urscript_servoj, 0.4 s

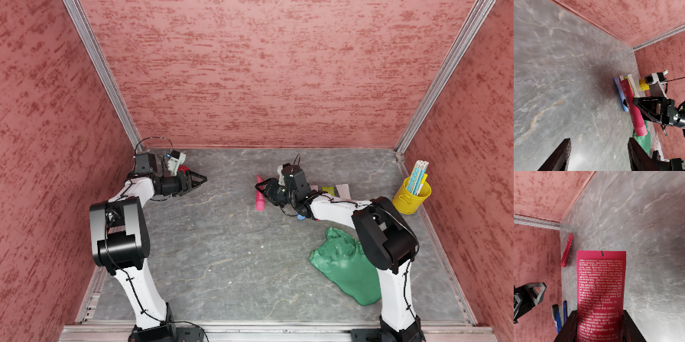R joints 32 121 77 11 -18 62, 456 45 103, 52 68 -52, -4 -58 -81, 35. L joints 13 113 77 -23 60 -6, 459 256 143, 44 -79 -42, -24 -56 80, 51. Camera -113 64 898, 64 0 -77, 0 -100 1
servoj([0.5513, 2.1073, 1.3501, 0.1958, -0.3087, 1.0814]) # right
rq_move(161) # right
servoj([0.2345, 1.9697, 1.3452, -0.4018, 1.0499, -0.1054]) # left
rq_move(119) # left

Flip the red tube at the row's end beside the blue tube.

servoj([0.5327, 2.0706, 1.4613, -0.1017, -0.1835, 0.8819]) # right
rq_move(255) # right
servoj([0.2969, 2.1361, 1.6402, -0.8170, 0.8865, 0.3100]) # left
rq_move(117) # left
